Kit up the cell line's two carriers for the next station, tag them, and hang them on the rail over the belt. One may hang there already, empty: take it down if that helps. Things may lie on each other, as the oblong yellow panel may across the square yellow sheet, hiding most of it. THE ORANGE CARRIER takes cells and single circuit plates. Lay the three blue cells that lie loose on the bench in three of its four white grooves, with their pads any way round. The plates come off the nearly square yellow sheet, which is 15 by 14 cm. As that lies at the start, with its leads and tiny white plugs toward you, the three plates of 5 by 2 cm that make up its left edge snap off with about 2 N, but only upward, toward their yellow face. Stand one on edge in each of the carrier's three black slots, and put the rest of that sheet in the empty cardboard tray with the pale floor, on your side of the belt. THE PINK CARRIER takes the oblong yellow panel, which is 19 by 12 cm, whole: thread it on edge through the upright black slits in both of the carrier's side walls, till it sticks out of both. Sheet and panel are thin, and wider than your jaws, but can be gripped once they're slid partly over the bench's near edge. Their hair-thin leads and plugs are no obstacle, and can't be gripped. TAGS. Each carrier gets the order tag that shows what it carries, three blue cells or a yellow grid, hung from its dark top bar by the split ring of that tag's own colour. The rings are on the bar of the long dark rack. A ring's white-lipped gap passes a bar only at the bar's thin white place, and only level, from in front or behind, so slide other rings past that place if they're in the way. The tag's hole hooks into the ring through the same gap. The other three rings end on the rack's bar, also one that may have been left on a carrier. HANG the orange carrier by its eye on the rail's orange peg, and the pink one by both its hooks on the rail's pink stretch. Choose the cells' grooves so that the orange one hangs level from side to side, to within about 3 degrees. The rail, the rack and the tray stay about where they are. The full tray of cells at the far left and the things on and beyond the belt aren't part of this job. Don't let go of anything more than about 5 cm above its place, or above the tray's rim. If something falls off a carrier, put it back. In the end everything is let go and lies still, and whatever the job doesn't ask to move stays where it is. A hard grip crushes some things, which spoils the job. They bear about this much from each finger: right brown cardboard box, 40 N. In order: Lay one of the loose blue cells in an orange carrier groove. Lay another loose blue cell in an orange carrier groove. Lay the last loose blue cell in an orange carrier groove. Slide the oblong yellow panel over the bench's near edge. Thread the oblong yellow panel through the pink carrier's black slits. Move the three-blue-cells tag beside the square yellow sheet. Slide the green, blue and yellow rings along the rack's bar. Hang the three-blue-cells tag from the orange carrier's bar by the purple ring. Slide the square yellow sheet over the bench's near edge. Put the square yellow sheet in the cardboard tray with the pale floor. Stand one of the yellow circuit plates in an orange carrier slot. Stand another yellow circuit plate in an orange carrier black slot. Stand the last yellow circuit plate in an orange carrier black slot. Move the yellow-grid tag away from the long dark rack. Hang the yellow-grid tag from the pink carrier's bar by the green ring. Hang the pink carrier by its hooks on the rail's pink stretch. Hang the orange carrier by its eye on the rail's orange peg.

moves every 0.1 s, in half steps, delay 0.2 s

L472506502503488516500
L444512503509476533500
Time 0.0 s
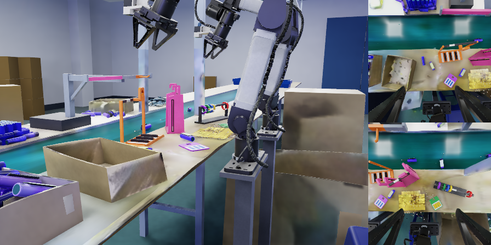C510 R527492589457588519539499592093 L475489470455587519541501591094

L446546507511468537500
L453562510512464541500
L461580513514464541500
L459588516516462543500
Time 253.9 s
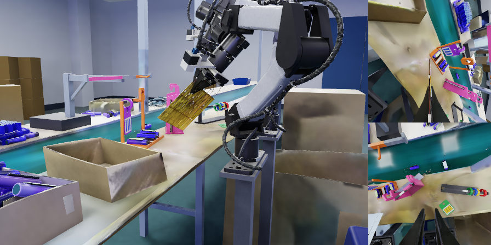C510 R515497578456587519554509584020 L505522476439578514443445561001

R444514362470520523500 L451504536574470496499
R440514363468520523500 L443494535574470502499
R440514361468520523500 L434486528575470509499
R436516361468520521500 L430478522574470518499
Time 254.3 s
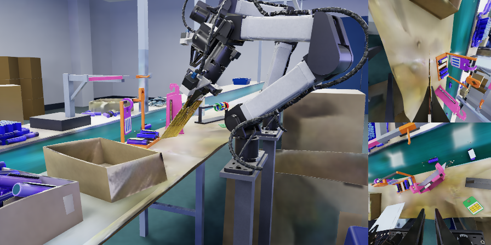C510 R507502550449586505553526581020 L500532472447582520421443522001

R433522359467520517500 L425468513573470528499
R431522359465518517500 L420460505569472534499
R433522359465518517506 L419452489566472542499
R435520357465516517506 L420448479562472549499
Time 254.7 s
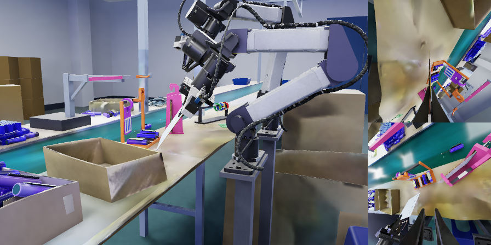C510 R500506528445583495553539575020 L495537467443578526418444488001

R439520357469514515505 L428448460551470554499
R441522357471512513500 L435450443541470555499
R446518370475512512500 L447452442526474550499
R450506382477510514500 L455454448514480545499
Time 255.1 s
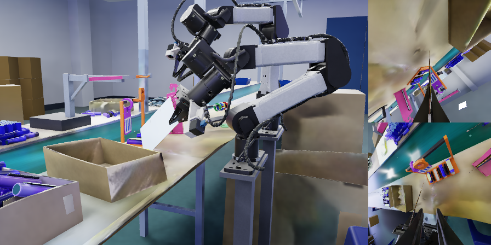C510 R493514504444581485553550568026 L490540457429565527432446450001

R458494413481508514500 L462446473502494542499
R466490435487506513500 L465444489495504537499
R475486464491506511500 L468442497491508535499
R480482480495506508500 L468444497489508531499
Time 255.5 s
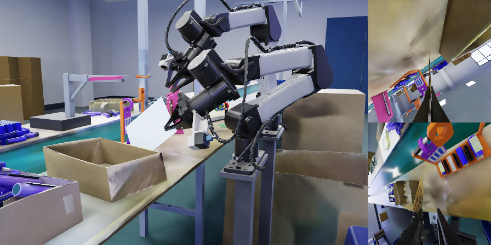C510 R489519488442579479553556564026 L488542451422558523443448437001

R483482491497506508500 L469448495489506531499
R483482493499506508500 L469448495489506531499
R486488495499504506500 L471452494488506529499
R488488495499504506500 L475460494490504523499
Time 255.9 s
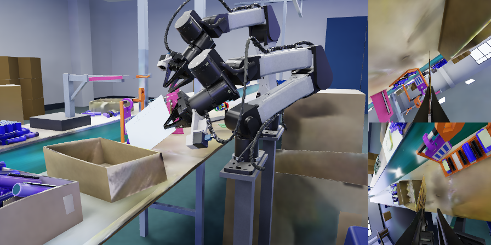C510 R488518487441578478553558562026 L487540452420555524444445438001

R490490495 L481470494491502517499
R494494497 L485478493493500513499
R496496496 L490484495495500508499
R500500500 L494488497497500506499
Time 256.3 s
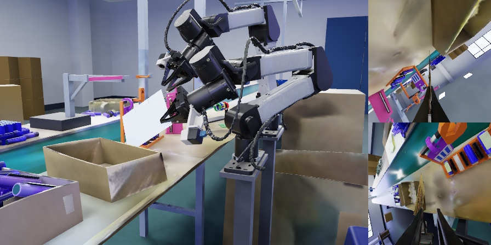C510 R487517486439576479552560561026 L485536451416550524447440440001

R500500500 L498494498
hold
hold
hold
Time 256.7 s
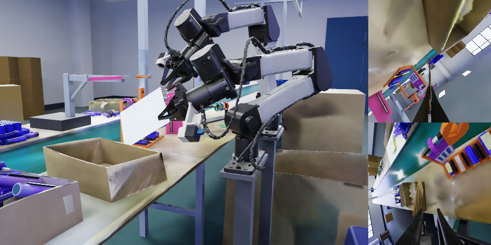C510 R486517486438576479552560561026 L484535451415547523449437441001

hold
R493486491502502500500
R484470479
R473464462500502502500
R470472458498502502500
R483508467
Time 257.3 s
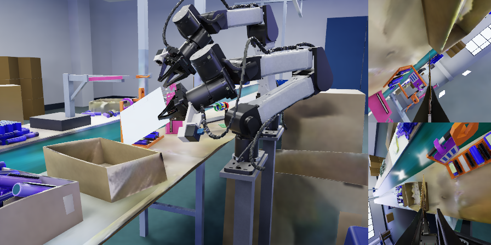C510 R483511481436573478551563559026 L484535451415547523449437441001

R494534476503502494500
R501542486505502494500
R501534486504502496500
R499526486
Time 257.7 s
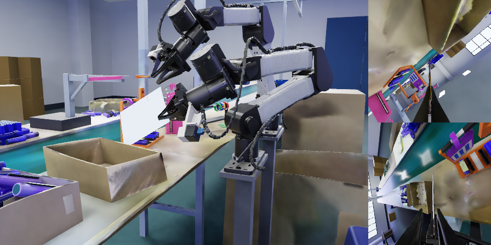C510 R480513476436574478551562559026 L484534451415547523449437441001

R499522484
R499526486
R501528486502500498500
R501522492
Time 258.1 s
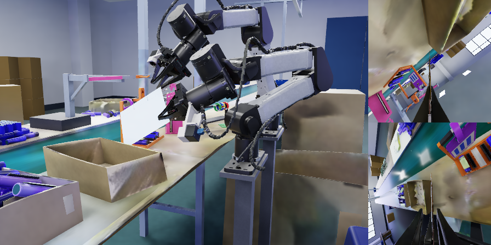C510 R480516473436574478551562559026 L484535451415547523449437441001

R502520498
R500516502
R500512504
R500512504
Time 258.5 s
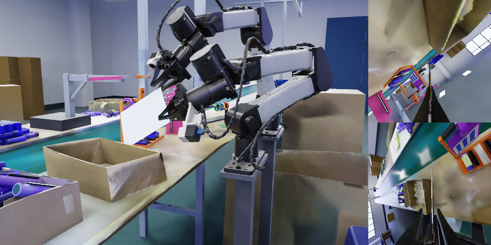C510 R480517472437574478551562560026 L485535451415548523449438441001

R500514504
R500514504
R502512504
R502508502502500498492
R500502502502500500492
R500500502502500500485
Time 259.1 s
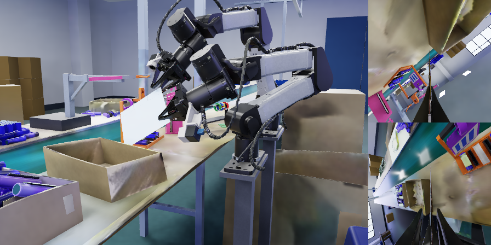C510 R481519472437575479552561560023 L485535451415548523449438441001

R500500502500500500487
R500500500500500500490
R500500500500500500495
hold
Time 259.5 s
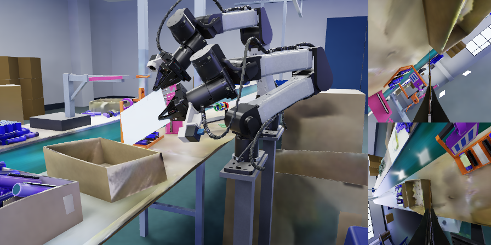C510 R481519472437575479552561560001 L485535451415548523449438441001

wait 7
R495490494484508505500
R489482489469516509500
R492484495465520509500
R496484498465520509500 L496496504
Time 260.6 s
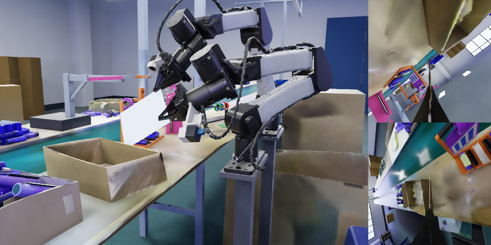C510 R480520472436574478553563556001 L485535450415549522449438440001

R500490504471518509500 L496494504
R505496506478514506500 L496494504
R502482504484508505500 L498496500
R502462500487502507500
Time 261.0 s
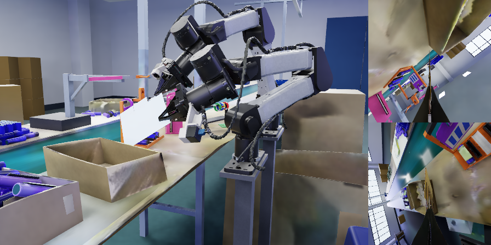C510 R481525473434572476558568545001 L485535451415548523449438440001

R505454512493498507500 L498500496
R512460527498496504500
R518460547508492503500 L500502496
R519458559518488502500 L500502496
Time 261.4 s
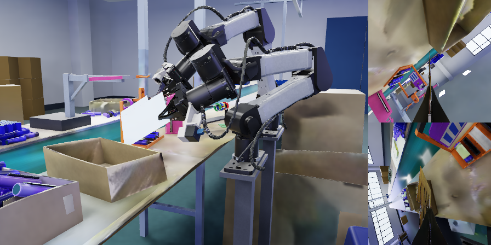C510 R482524473434571476558569543001 L484534451415547524449438441001

R499440562531486513500 L500504496
R483426562540484525500 L500504496
R471458557557484533500 L500504496
R463486555570484538500
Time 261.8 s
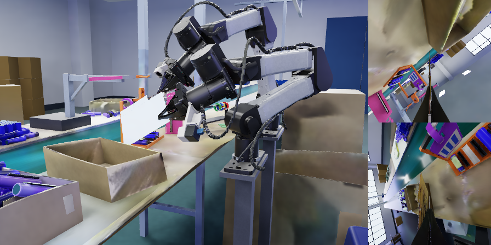C510 R482521481433571481554565554001 L484534451415547523449438441001

R459518558582486541500
R457546556590488540500
R457566554591488536500
R458576548589488532500
